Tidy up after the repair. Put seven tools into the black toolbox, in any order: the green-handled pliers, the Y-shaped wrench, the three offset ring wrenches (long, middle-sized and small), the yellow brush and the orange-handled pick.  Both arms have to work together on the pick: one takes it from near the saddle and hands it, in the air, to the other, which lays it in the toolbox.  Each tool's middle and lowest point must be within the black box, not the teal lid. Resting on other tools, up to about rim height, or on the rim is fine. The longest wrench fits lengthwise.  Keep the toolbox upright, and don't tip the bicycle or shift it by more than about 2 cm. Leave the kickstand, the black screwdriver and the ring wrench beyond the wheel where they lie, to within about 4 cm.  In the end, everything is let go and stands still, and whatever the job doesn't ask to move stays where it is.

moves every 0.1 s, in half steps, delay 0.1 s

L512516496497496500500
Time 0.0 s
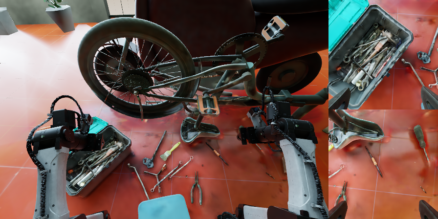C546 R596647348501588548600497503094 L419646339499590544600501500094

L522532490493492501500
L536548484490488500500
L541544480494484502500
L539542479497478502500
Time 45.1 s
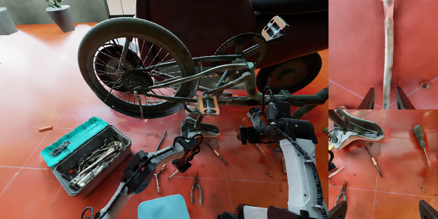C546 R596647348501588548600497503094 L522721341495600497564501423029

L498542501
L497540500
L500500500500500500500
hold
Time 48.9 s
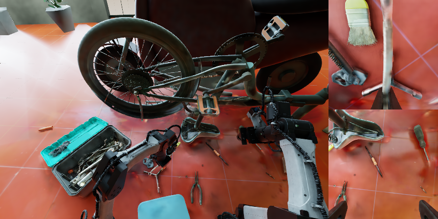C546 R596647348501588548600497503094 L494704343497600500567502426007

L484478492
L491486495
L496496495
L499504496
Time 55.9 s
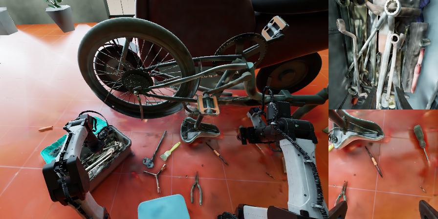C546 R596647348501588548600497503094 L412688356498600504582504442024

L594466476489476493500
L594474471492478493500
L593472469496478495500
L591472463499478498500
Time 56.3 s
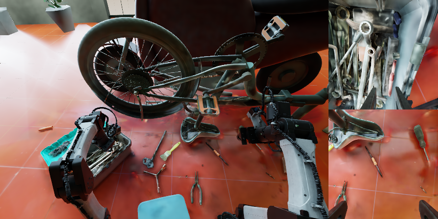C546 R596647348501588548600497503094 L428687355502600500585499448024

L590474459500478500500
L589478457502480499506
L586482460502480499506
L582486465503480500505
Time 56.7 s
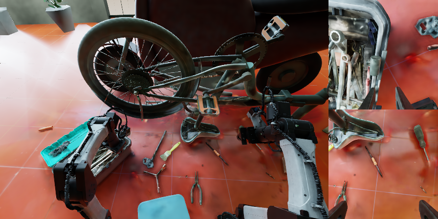C546 R596647348501588548600497503094 L440687350502600498587498451030

L583488469506480501500
L583490472508480501500
L581490476510480500500
L579490480511480501505
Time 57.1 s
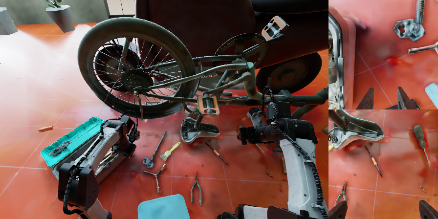C546 R596647348501588548600497503094 L454689345502600496589497455031

L579492483513480500505
L577496482511480501505
L576498483511480501500
L574502484512480503500
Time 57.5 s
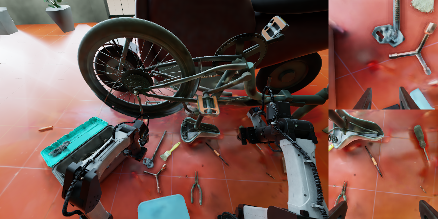C546 R596647348501588548600497503094 L470690340503600498591497459038

L576508486511480504500
L576514486508480504505
L575518489507480505505
L575520491508480507500
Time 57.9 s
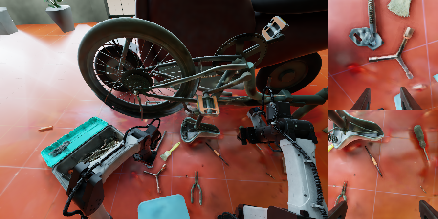C546 R596647348501588548600497503094 L482694335502600497593497463042

L577514494511480504500
L583506498512482503500
L587502503514482502500
L587504503514482502506
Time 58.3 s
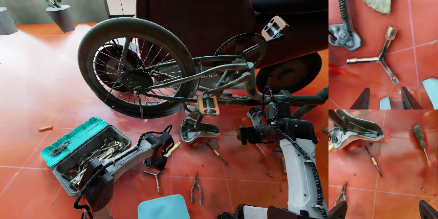C546 R596647348501588548600497503094 L493697332500600496594499466042

L584508499514482502506
L583510498514482502500
L584508497513484500500
L587508497513484500500
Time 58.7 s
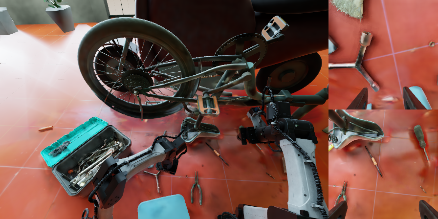C546 R596647348501588548600497503094 L508702328500600498595500470047

L587508497513484500500
L586510495511484501500
L585512494511484501500
L581512492511484504500
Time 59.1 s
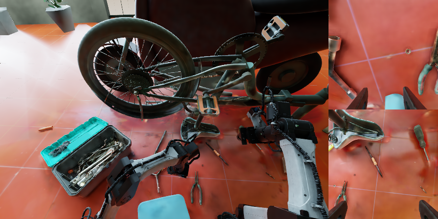C546 R596647348501588548600497503094 L523706326501600499597498474047

L575514489509484505500
L547506491508486507500
L534504488507488509500
L528502490506488511500
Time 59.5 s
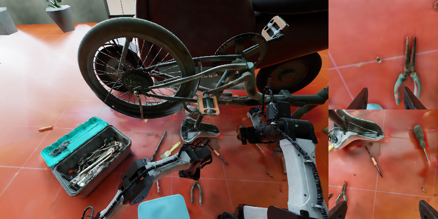C546 R596647348501588548600497503094 L533709324503600500597497478047

L534502491507490509500
L521504488506492511500
L510504487507492512500
L508500491506492511500
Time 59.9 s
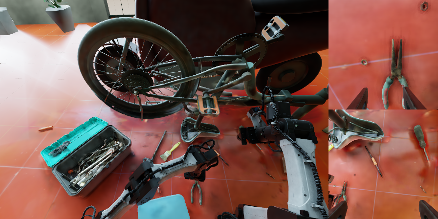C546 R596647348501588548600497503094 L539710323502600500598498480047

L511500494507492509500
L508500494507494509500
L507500492506494511500
L505500493506494511500
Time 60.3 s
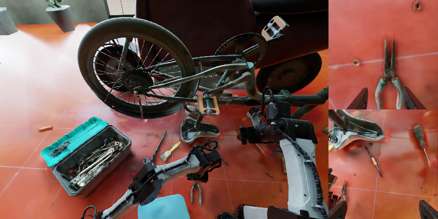C546 R596647348501588548600497503094 L542711322502600500598498481047

L507500492507496509500
L499500493506496511500
L495498494506496511500
L493496495507496509500
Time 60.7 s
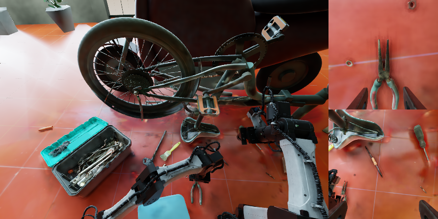C546 R596647348501588548600497503094 L544712322502600500598498482047

L489496496507496509500
L489494496507496509500
L489494496507496509500
L492494496506498508500
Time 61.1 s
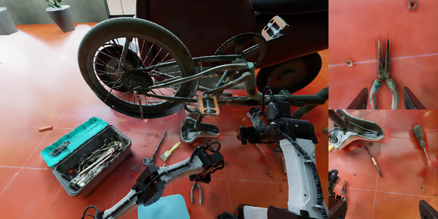C546 R596647348501588548600497503094 L543712321500600501598500482047

L494496499505498506500
L497500502
L497504502
L497504502
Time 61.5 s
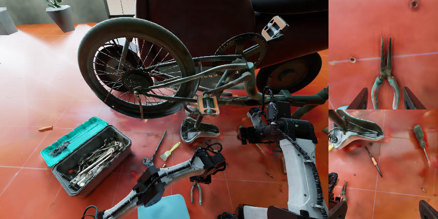C546 R596647348501588548600497503094 L543711321497600503599503483047

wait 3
L500504497
L501510494
L501514492
L501518489
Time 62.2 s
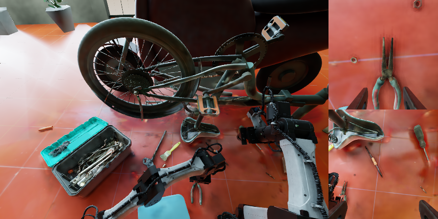C546 R596647348501588548600497503094 L542712321496600503599504483047

L506518488500500500500
L513514490
L513516494
L512522498
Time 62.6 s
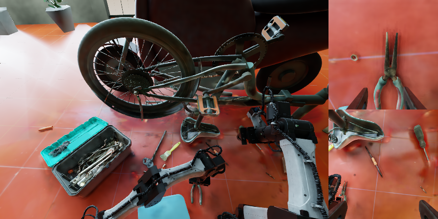C546 R596647348501588548600497503094 L542713319495600502598506483047

L510524500
L508528501
L510528503
L511528501
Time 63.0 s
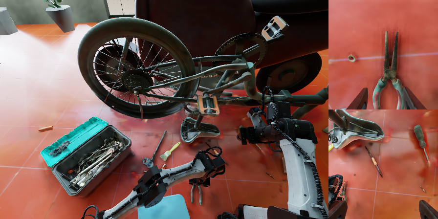C546 R596647348501588548600497503094 L542716319494600502598506483047

L511528501
L510530503
L508532501
L508532501
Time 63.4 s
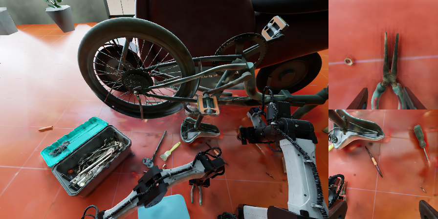C546 R596647348501588548600497503094 L542718319495600502598506483047

L508532501
L511530501
L511532501
L508532501
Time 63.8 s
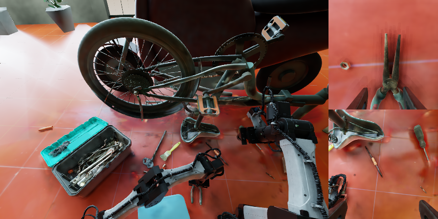C546 R596647348501588548600497503094 L542720319495600502598506483047

L507532499
L507532499
L500500500500500500500
L500500500
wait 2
L503500500502500499460
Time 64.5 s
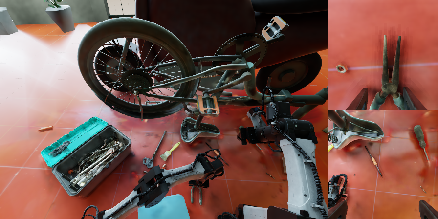C546 R596647348501588548600497503094 L542721319495600502598506483047

L503500500502500499460
L503502500500500500472
L503502500500500500473
L503502500502500499473
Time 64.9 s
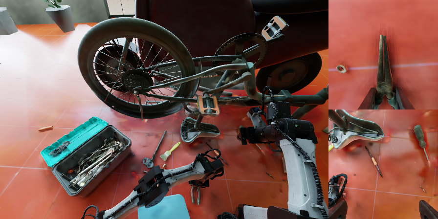C546 R596647348501588548600497503094 L542721319495600503598506484028

L503502500500500497473
L501484507
L498466514502500499490
L493446533504502499490
L487428551507502499490
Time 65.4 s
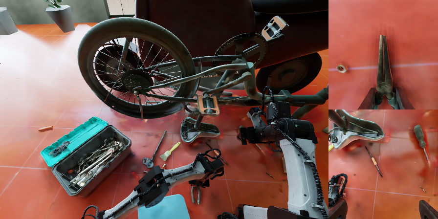C546 R596647348501588548600497503094 L543719320495600503599505484028

L475426561507504502490
L458434569508504507490
L446444566507506509490
L442450559506510511490
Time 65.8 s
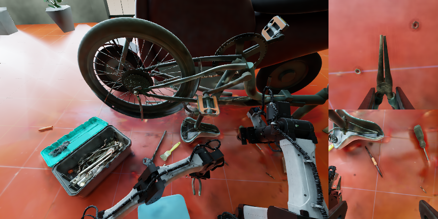C546 R596647348501588548600497503094 L540710331496600509599505485028

L440448553505512509490
L443436553508514504490
L452434543508512501490
L461434531509510498490
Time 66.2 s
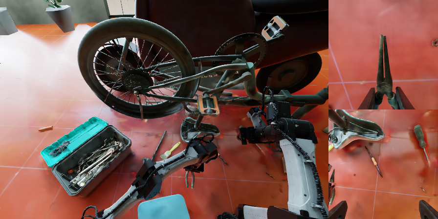C546 R596647348501588548600497503094 L533709337491599509598511482028

L469430519506510495490
L476430514508508494490
L477430516507508492490
L475432517507506492490
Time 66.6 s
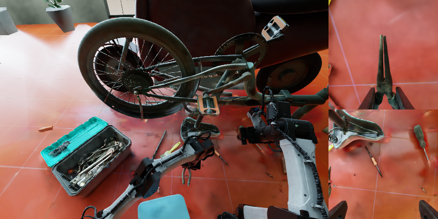C546 R596647348501588548600497503094 L531707339490599510597512479028

L478436517507506492490
L481438515507504492490
L487440513508504491490
L489442509508504491490
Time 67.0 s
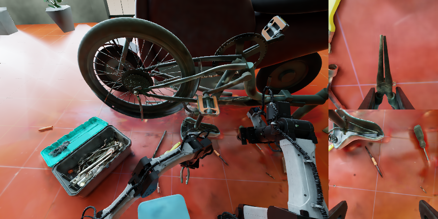C546 R596647348501588548600497503094 L529706340489599510597513479028

L490442510508504491490
L494442512507504489490
L496442511507504489490
L496446511507502489490
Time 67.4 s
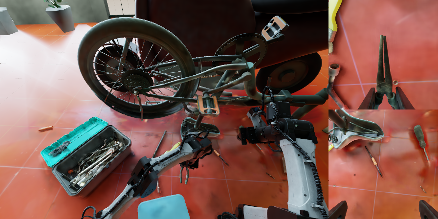C546 R596647348501588548600497503094 L528704340490599511597512478028

L496458508507502492490
L500476503
hold
L502510499
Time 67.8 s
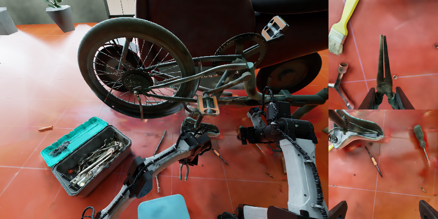C546 R596647348501588548600497503094 L528698341494599514597509477028

L502512499
L503510500
L506508501
L506506501
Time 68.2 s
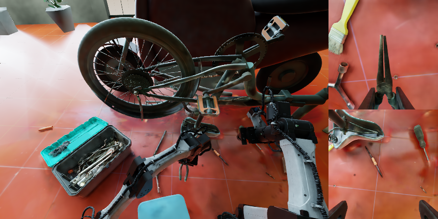C546 R596647348501588548600497503094 L527699341493599514597510477028

L504506502
L504506502
L503506500
L503506500
L503506500
L500506500
L501506502
L500506500
L500506500
L502506499
L483496508
L464488516501504502490
L441478522504508502490
L420460528506510501490
L416428529511510494490
L421410530516512488490
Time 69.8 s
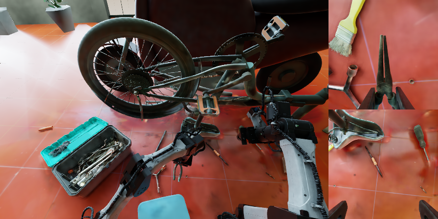C546 R596647348501588548600497503094 L517702344488599511595515474028

L422414524514516489490
L421430517511516491490
L419444514511516494490
L416452511509516495490
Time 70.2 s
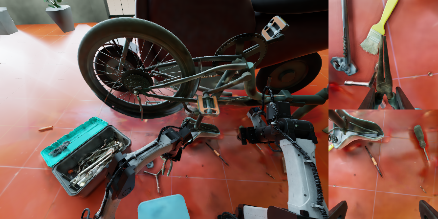C546 R596647348501588548600497503094 L503694347491598515594514470028

L416450511508518494490
L419446511509518493490
L418448509508518491490
L418452504507518492490
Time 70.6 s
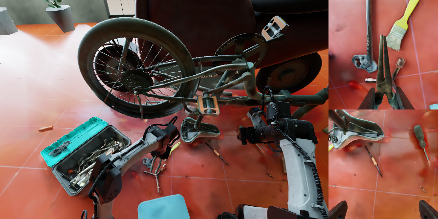C546 R596647348501588548600497503094 L489690349491598517592515465028

L422456501505518491490
L425460499504518492490
L423462497503520490490
L425462496503520490490
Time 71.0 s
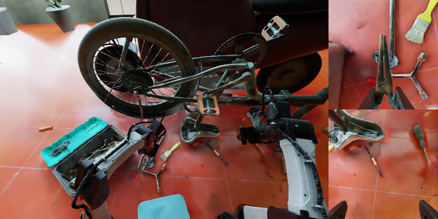C546 R596647348501588548600497503094 L474686351491598518590516460028

L425464496503520490490
L425466496503520490490
L425468493501522492490
L427470492500522490490
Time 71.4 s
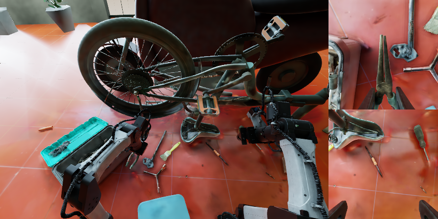C546 R596647348501588548600497503094 L460684352492598518589515456028

L427472489500522490490
L426474485498522491490
L425478480497522493490
L427480479497522493490
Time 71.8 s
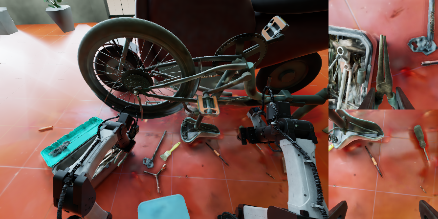C546 R596647348501588548600497503094 L443682355494598518586514451028

L429482475494522492490
L432484472494522492490
L433486471494522492490
L435488473495522491490
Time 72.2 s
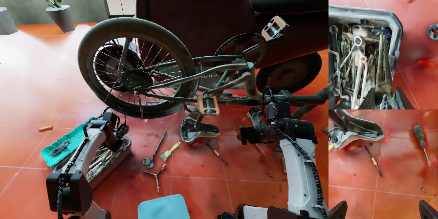C546 R596647348501588548600497503094 L430682354494599515584513447028

L436494472494520489490
L436500472494520489490
L441512468493518491490
L445522467491518489490
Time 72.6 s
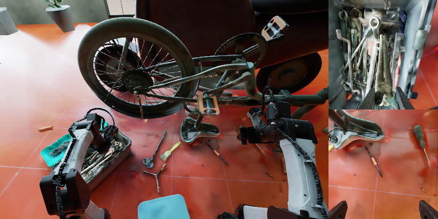C546 R596647348501588548600497503094 L414682352494599513581512443028

L453538461488516489490
L458552457487514487490
L463562457488512489490
L467564462491512489490
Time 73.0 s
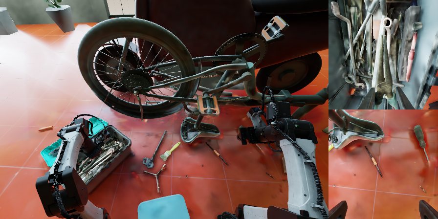C546 R596647348501588548600497503094 L405689345496600505580507440028

L473566470497510490490
L478562476500508490490
L489548486501506492490
L497542493504506492490
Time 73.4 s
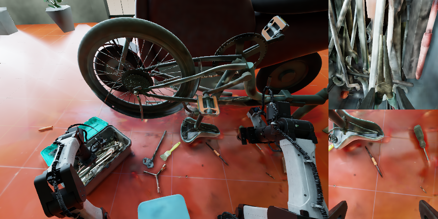C546 R596647348501588548600497503094 L399699340497600501579503438028

L502538496504504492490
L504538492503504490490
L504534492503502490490
L505528493503502490490
